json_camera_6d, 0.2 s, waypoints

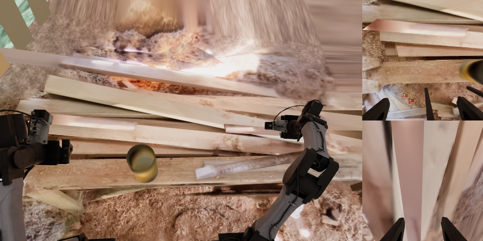R 464 32 1054, -7 6 100, 5 -100 6, 51. L -383 84 688, -6 -1 100, 100 1 6, 92. Camera 979, 6 -48 -88
{"right": {"position": [0.464, 0.032, 1.054], "rotation": [-0.996, -0.058, -0.067, 0.054, -0.997, 0.059], "gripper": 0.051}, "left": {"position": [-0.383, 0.084, 0.688], "rotation": [0.009, -1.000, -0.009, 0.998, 0.009, 0.058], "gripper": 0.092}}

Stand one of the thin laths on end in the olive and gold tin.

{"right": {"position": [0.464, 0.034, 1.056], "rotation": [-0.996, -0.058, -0.063, 0.054, -0.996, 0.064], "gripper": 0.051}, "left": {"position": [-0.383, 0.084, 0.688], "rotation": [0.009, -1.000, -0.009, 0.998, 0.008, 0.058], "gripper": 0.092}}
